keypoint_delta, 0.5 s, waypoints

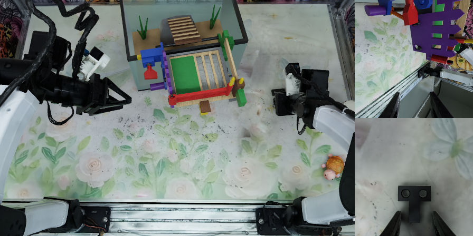R 323 829 362, -5 86 50, 100 1 8, 43. L -140 607 262, 79 61 5, 61 -79 -3, 41. Camera 844, -1 94 34, 100 2 0

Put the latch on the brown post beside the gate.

R499501503506499501495498501 L500500500497504500503496500
